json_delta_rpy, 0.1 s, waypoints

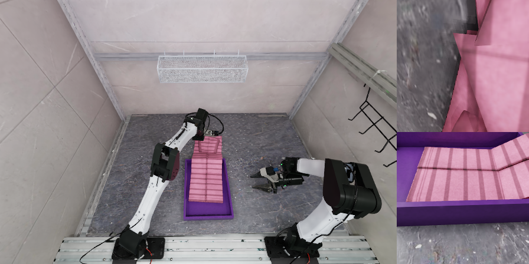R 243 -191 80, 5 94 -33, 100 -5 1, 47. L 574 54 23, 46 -10 -88, -88 9 -47, 13. Camera -51 68 801, 64 0 -77, -1 -100 0

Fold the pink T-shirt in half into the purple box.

{"right": {"position": {"x": -0.6, "y": 0.1, "z": 0.1}, "rotation": {"roll": -0.6, "pitch": 0.2, "yaw": 0.2}, "grip": 0.51}, "left": {"position": {"x": -16.9, "y": 7.0, "z": -20.4}, "rotation": {"roll": 1.9, "pitch": 4.4, "yaw": -0.5}, "grip": 0.00}}
